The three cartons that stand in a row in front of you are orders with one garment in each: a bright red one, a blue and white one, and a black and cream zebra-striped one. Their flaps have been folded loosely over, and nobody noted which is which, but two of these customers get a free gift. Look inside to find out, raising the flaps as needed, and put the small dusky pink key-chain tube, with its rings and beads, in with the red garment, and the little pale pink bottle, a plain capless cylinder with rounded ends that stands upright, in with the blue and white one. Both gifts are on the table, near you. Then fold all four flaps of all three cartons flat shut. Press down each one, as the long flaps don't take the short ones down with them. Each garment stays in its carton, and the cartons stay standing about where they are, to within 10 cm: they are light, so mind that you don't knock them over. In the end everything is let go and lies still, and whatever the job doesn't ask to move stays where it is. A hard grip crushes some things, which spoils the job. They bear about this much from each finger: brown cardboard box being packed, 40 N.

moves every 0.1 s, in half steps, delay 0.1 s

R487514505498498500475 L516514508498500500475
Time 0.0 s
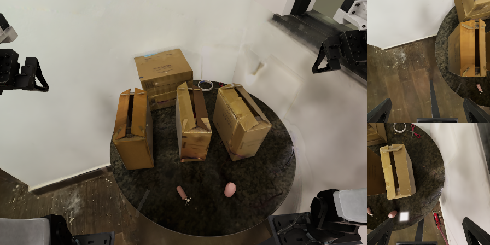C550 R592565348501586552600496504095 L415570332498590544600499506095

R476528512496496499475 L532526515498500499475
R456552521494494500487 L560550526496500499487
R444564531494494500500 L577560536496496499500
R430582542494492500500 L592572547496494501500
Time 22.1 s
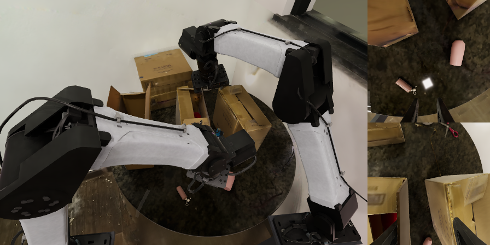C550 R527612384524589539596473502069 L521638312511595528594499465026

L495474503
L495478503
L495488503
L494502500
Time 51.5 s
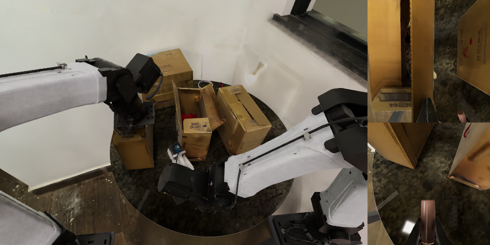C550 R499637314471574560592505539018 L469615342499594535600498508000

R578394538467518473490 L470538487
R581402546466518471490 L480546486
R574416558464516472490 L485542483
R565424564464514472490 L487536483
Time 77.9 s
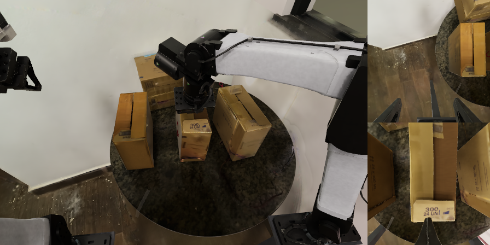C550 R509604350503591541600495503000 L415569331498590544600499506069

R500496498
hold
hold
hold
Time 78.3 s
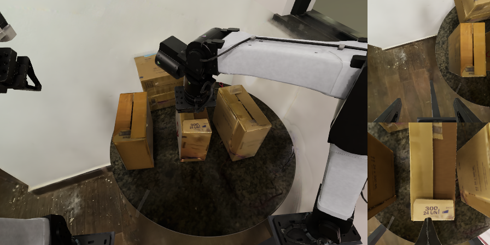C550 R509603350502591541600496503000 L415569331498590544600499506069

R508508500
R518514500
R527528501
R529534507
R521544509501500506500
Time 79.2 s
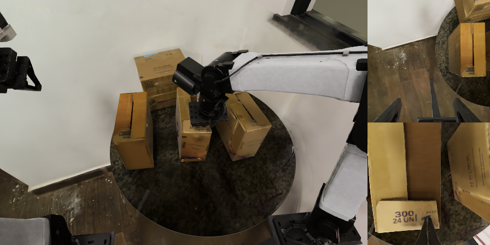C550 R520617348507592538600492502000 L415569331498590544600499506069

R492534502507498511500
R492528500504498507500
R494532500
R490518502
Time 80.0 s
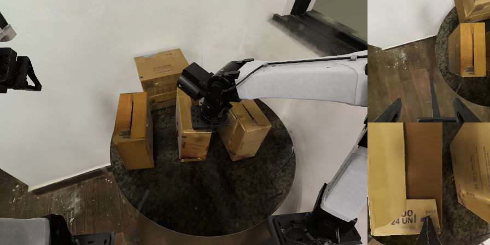C550 R519616348501591542600497503000 L415569331498590544600499506069

R489434515495500495500
R500456508492500492500
R505476503489500490500
R508502498489500490500
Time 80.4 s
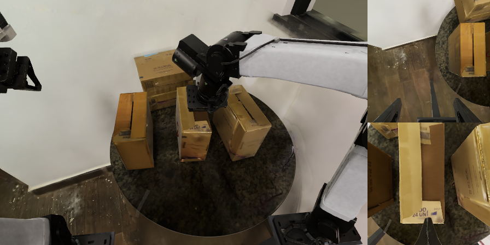C550 R516602352499589545600500503000 L415569331498590544600499506069

R506514499490500492500
R500520500492498494500
R497518503495498495500
R493518504495500495500
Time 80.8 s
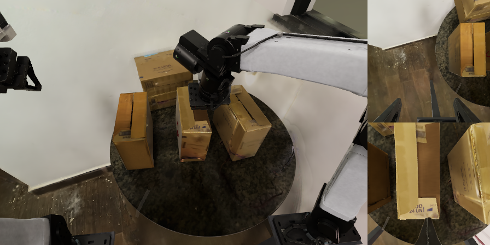C550 R517601351501590543600498503000 L415569331498590544600499506069

R493518504495500497500
R493514504
R496506501
hold
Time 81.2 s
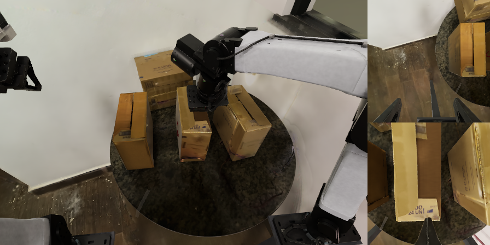C550 R517603351503591541600496503000 L415569331498590544600499506069

R499498502
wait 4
R516486500502500500540
R535476500502500500540
R567452496504500499540
R593432491506498500532
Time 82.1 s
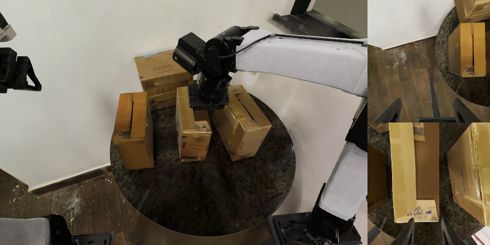C550 R519603352503591541600496502042 L415569331498590544600499506069

R621414482508496500524
R637410478508494498508
R646420476505492497500
R648430473503490495500
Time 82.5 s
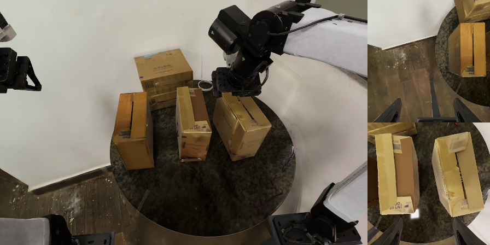C550 R537589353502589546600498499069 L415569331498590544600499506069

R647442471500490494500
R643446470500488494500
R639448469500486494500
R635446470501482496500
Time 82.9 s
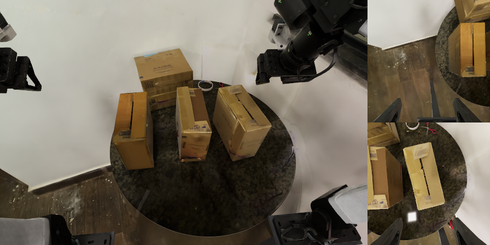C550 R563577352504587549600498496069 L415569331498590544600499506069

R619442474503480497500
R603442476505478497500
R573454478506478499500
R550464479504478499500
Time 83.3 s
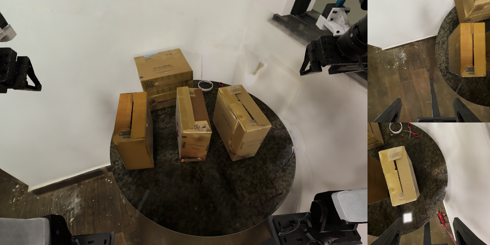C550 R587568351506586550600495495069 L415569331498590544600499506069

R518480483502480501500
R497490488500482502500
R486500493499486502500
R486500495500490502500
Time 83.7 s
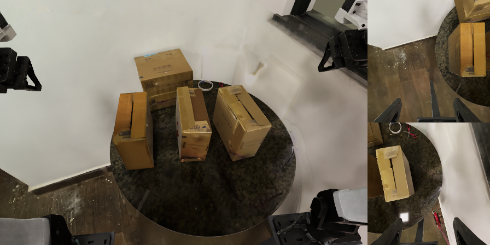C550 R593565349504586551600495501069 L415569331498590544600499506069

R489498497500494502500
R489498499503494503500
R491498498
R493498498
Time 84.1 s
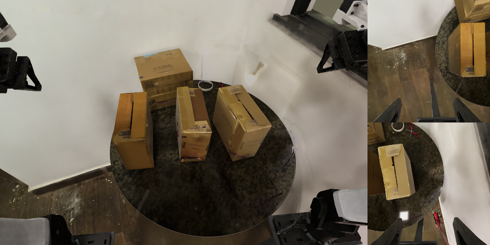C550 R592565348502586551600495503069 L415569331498590544600499506069

R498498499
hold
hold
hold
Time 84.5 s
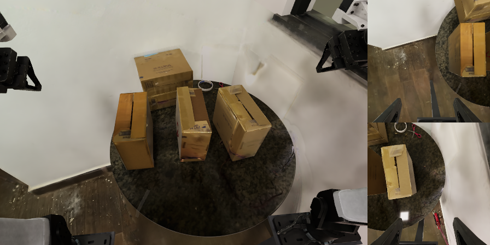C550 R591565348501586552600496505069 L415569331498590544600499506069

hold
hold
hold
hold
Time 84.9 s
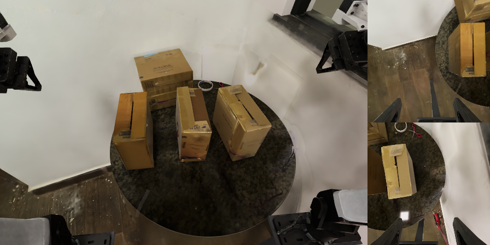C550 R591565348501586551600496505069 L415569331498590544600499506069

hold
hold
hold
hold
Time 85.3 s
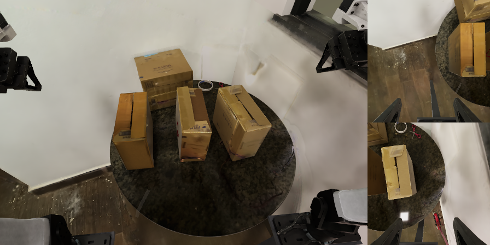C550 R591565348501585552600496505069 L415569331498590544600499506069

hold
hold
hold
hold
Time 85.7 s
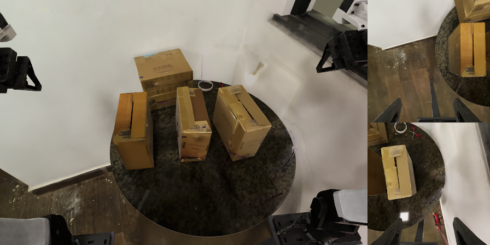C550 R591565348501585552600496505069 L415569331498590544600499506069

hold
hold
hold
hold
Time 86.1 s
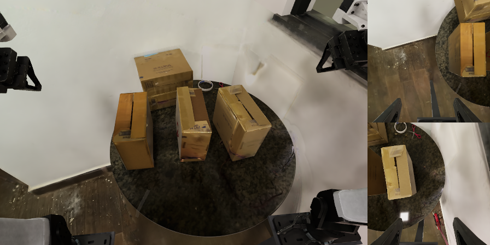C550 R591565348501585552600496505069 L415569331498590544600499506069

hold
hold
